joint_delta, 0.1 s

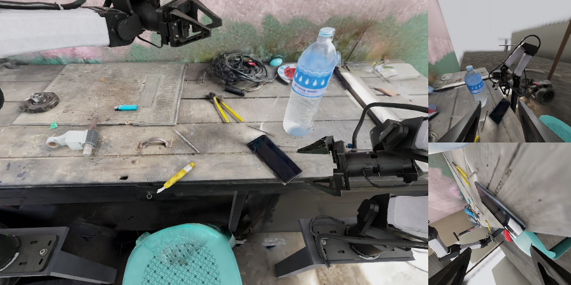R joints -24 70 21 -45 -57 17, 170 -310 57, 31 78 -54, -52 -34 -79, 91. L joints -37 127 113 15 79 -2, 333 -64 337, -42 -91 0, -91 42 0, 56. Camera -95 -56 483, 64 -3 -77, -3 -100 1

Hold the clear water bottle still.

R500500500500500501501 L500494494499495502499
